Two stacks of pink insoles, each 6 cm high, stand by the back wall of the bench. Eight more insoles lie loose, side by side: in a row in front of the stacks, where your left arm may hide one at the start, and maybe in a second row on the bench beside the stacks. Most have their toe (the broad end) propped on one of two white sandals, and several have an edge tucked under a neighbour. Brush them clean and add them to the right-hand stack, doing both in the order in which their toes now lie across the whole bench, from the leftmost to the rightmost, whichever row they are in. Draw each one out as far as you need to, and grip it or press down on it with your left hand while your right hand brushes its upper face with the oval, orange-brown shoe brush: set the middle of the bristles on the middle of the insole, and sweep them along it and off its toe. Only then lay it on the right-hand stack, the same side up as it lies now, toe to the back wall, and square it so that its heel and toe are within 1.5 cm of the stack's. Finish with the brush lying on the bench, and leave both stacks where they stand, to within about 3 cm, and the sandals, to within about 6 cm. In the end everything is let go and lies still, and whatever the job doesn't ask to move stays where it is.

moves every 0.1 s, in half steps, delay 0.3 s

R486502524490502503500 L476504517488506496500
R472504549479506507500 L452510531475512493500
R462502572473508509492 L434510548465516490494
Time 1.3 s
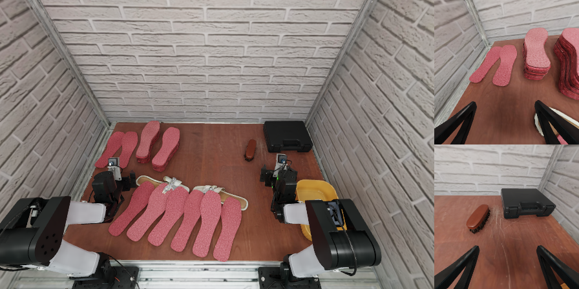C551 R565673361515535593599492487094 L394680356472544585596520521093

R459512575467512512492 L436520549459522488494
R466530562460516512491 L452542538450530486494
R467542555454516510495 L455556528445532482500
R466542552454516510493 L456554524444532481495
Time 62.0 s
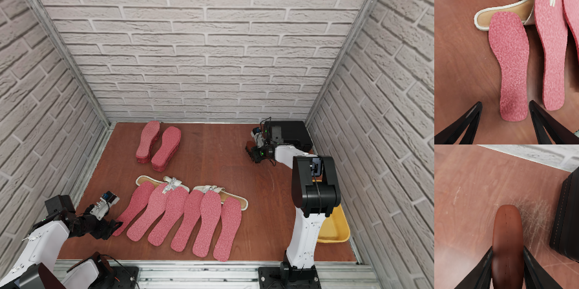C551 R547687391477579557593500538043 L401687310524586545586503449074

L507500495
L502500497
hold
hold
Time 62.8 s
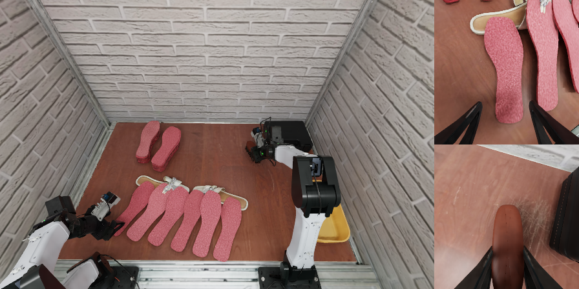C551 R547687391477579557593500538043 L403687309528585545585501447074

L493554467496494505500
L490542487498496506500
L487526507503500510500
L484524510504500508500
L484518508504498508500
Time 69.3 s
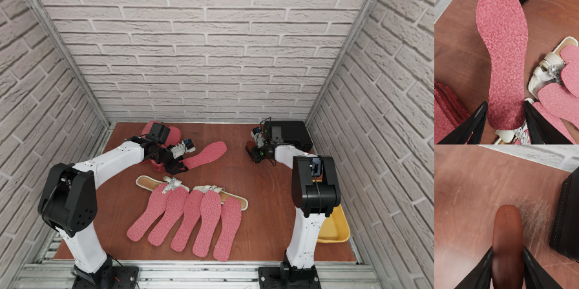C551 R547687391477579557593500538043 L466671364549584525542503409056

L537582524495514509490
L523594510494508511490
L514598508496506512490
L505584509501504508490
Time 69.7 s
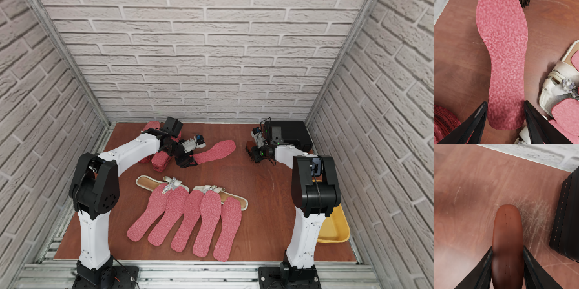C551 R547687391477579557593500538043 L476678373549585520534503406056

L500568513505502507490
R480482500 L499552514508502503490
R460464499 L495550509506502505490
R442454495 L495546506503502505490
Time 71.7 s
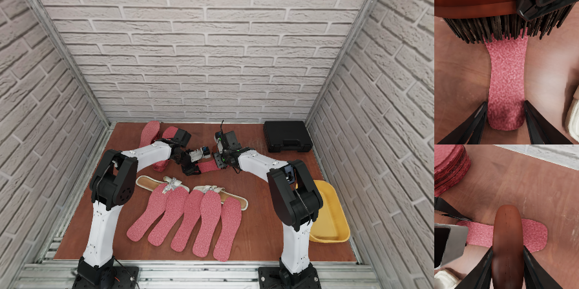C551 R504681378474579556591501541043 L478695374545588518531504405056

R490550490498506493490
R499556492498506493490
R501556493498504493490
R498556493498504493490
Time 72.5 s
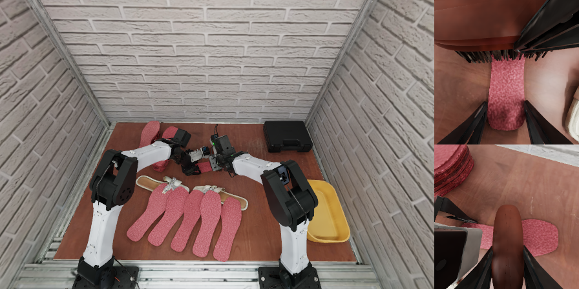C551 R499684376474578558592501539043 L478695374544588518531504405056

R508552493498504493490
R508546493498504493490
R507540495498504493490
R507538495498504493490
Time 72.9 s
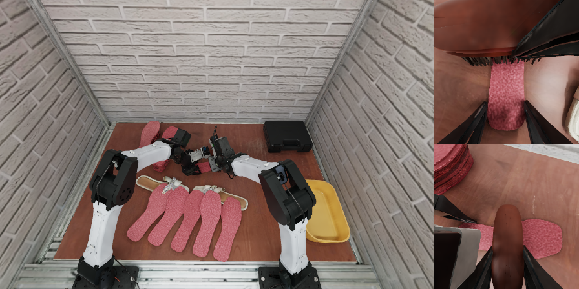C551 R499686376474577558592501539043 L478695374544588518531504405056

R507538495498504493490
R508536493495502493490
R507524495
R504510498
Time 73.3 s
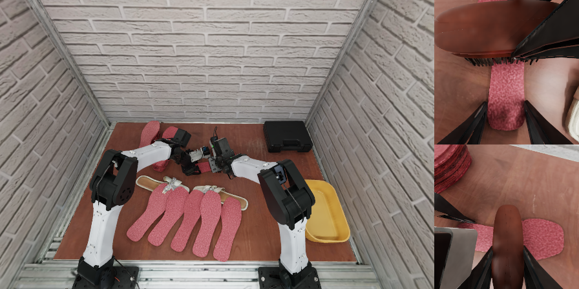C551 R499688376476577558592500538043 L478695374544588518531504405056

R504510498
R504510498
R504510498
R504510498
R504510498
R502510497
R512508501501500493490
R522508507504500485490
R539508515504500485490
R555510520501500488490
R567508525500500490490
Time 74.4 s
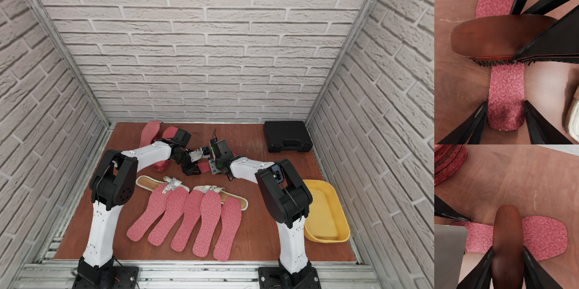C551 R499689376477578559593499538043 L478695374544588518531503405056

R580510527499502492490
R581510526497502490490
R574512520496498492490
R568512518496496492490
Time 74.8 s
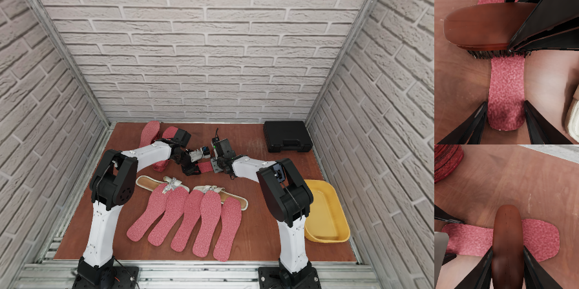C551 R505689380479577560593496538043 L478695373545588517531503405056

R570512517496496492490
R574512520496498492490
R574512520496498492490
R574510520495498493490
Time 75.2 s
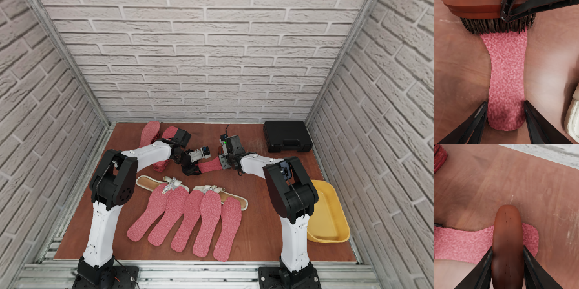C551 R513689384479576561593496537043 L478695373545588517531503405056

R572510518495498493490
R574508520493498492490
R574508520493496492490
R572502518493496492490
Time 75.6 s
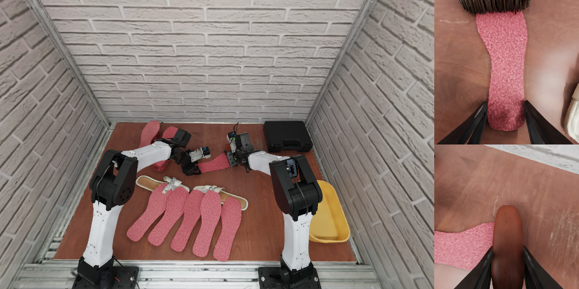C551 R522689389479576562593496537043 L478695373545588517531503405056

R572496516495496493490
R573492501491496498490
R573484491493496502490
R572476483492496507490 L493472502501492498490
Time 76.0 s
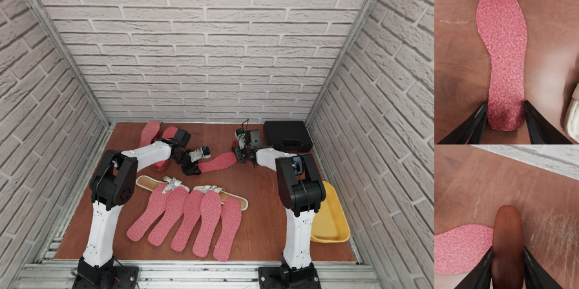C551 R532690393481577561593494536043 L478695373545588517531503405056

R570472476493494509490 L489444501502484497490
R547470476493494505490 L486416502504476495490
R523470477495494503490 L486390504505472494490
R500470480499494502490 L485370516512468491490
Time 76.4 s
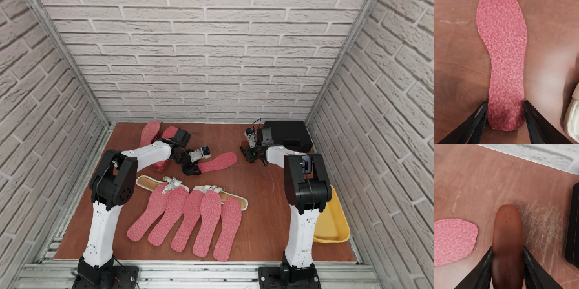C551 R544690393479578559593498536043 L478695373545588517532502405056

R496470482499494502490 L480366520513466490490
R496470482499494502490 L468382518515460494490
R496470482499494502490 L456402517515454497490
R494472488500494503490 L439428516516446500490
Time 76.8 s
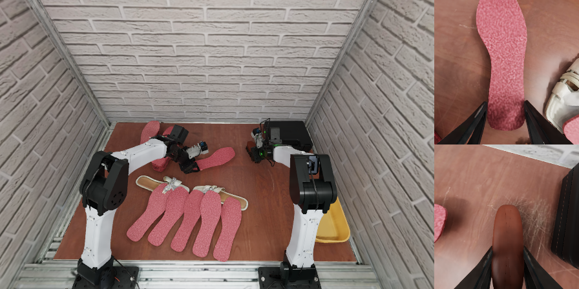C551 R548690393479579558594499535043 L476682372544587522543502410056

R494474498505496504490 L430440524519442502490
R494478508508498503490 L420444534526438503490
R497482510509498502490 L415444543530438504490
R499486512507500501490 L410444546529440502490
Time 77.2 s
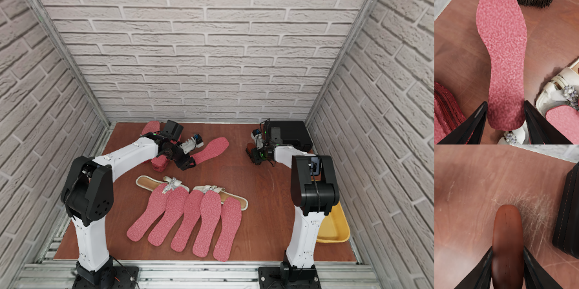C551 R548689389478581554593500537043 L469675369537588532560504420056

R500488513507500501490 L406442548526442500490
R499490512 L403446549524446499490
R500492510 L400450543522448497490
R499494507 L402456540520452498490
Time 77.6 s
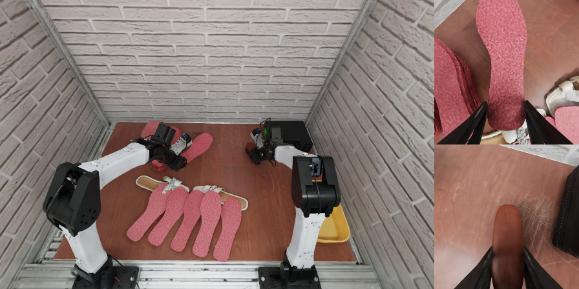C551 R547688389477580555593501538043 L458674370524588542576510435056

R502496504 L410458536520456498490
L433456534520464498490
L449468529517472498490
L465474528516480500490
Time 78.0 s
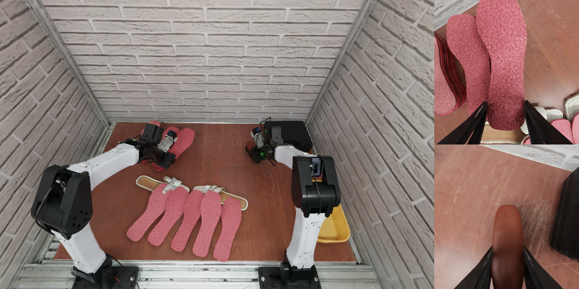C551 R547687391477579557593500538043 L442674372511587547589512456056

L468482528514482498490
L469486526513484500490
L472488526513486500490
L479492527512488501490
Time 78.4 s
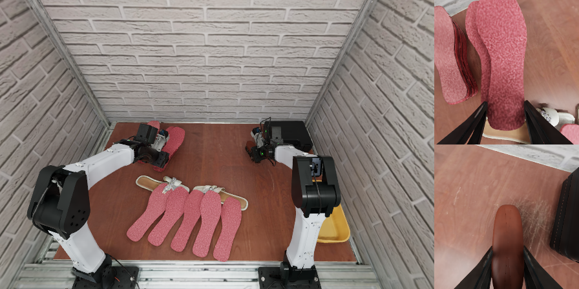C551 R547687391477579557593500538043 L437675373507588548592512464056

L485496526510490500490
L487500526509492502490
L489504524509492502490
L489502524509492502490
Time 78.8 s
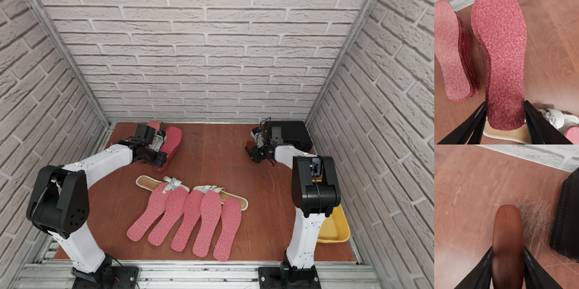C551 R547687391477579557593500538043 L434676373505588548593512466056

L487496526510492500490
L489492524510492500490
L487492523510492500490
L487492523510492500490
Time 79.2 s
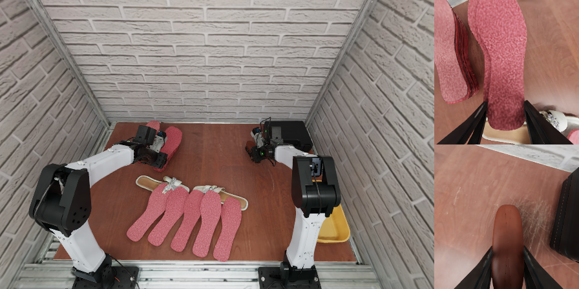C551 R547687391477579557593500538043 L434678373505588547593512466056

L488492521510492500490
L488492521510492500490
L488492519509492502490
L492492514506494502490
L495494509
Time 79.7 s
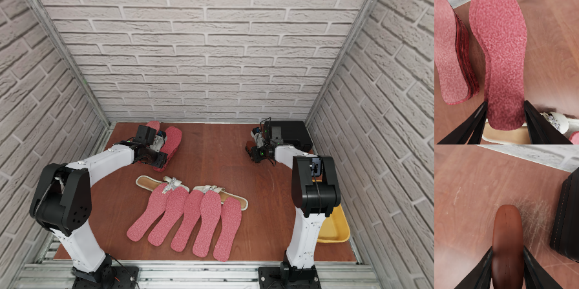C551 R547687391477579557593500538043 L434678374505588548594513467056

L499496504
L500496503
L503496502
L503496502
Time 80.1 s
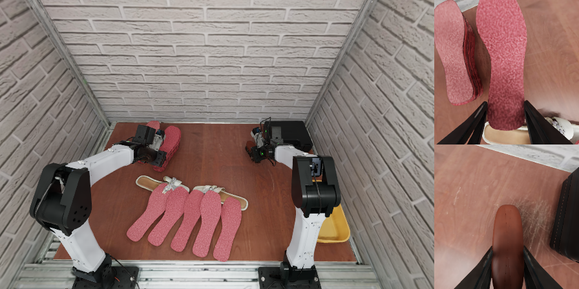C551 R547687391477579557593500538043 L433678376502587550595514471056

L503496502
L503496502
L503496502
L503496502
L503496502
L502496501
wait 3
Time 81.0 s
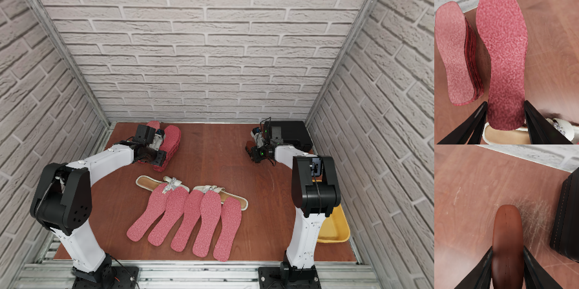C551 R547687391477579557593500538043 L433677376502586551595514471056

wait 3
L501506496
L500508497
L501508498498502499520
L501508498498502499520
L501508498500502500514
L501508498
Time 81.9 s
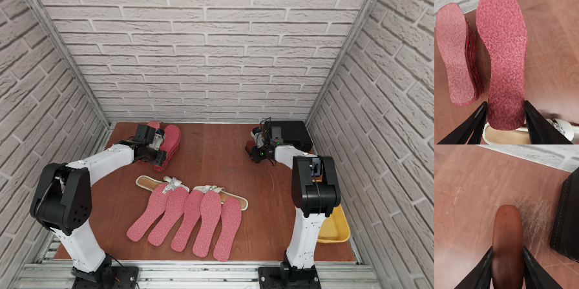C551 R547687391477579557593500538043 L433677376502586551595515471059

L500508497
L501508498
L499480492
L497454485
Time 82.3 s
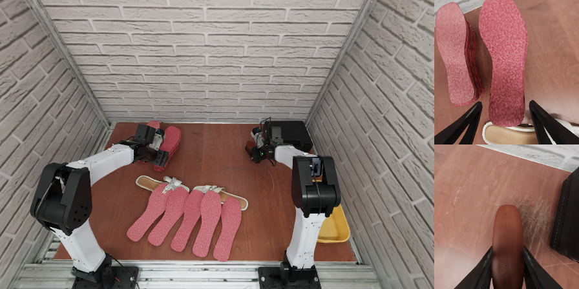C551 R547687391477579557593500538043 L433677376502586551595515471074

L494450459499504502500
L493444438500506503500
L490452419503508502500
L490472406501510506500
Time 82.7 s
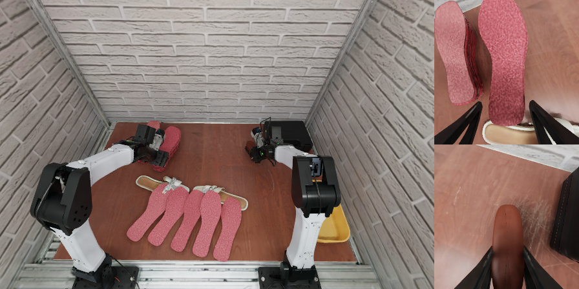C551 R547687391477579557593500538043 L432677375502587549594515470074

L489492405499510507500
L492496407499512507500
L495494409501512508500
L494488414502512507500
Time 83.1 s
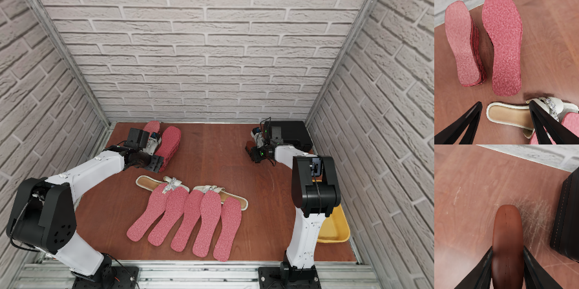C551 R547687391477579557593500538043 L430672362502587550593516468074

L493488415504512508500
L490492413504510508500
L486498410501510508500
L486500408500510510500
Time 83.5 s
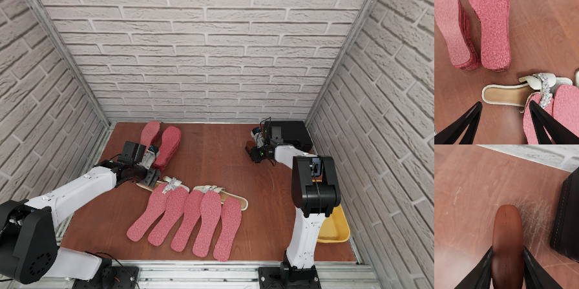C551 R547687391477579557593500538043 L430673349504587549590518461074

L485502409500510510500
L485504406500510510500
L483508405497508510500
L483512405497508510500
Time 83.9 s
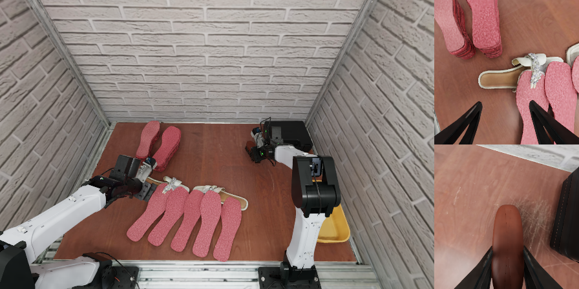C551 R547687391477579557593500538043 L429673335504586550588521456074

L482522407496508512500
L479530407494506511500
L478536414495502509500
L478538427495496506500
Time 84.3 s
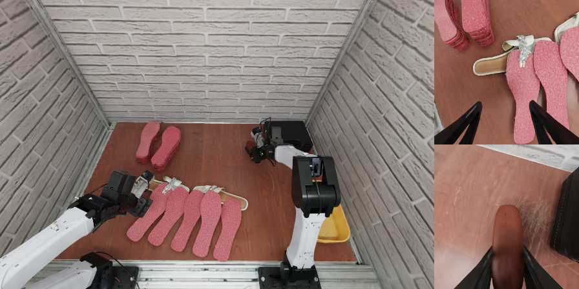C551 R547687391477579557593500538043 L428674322506586551584524451074

L479534440496494505500
L480524461496492505500
L482520468496492505500
L485520473498492503500
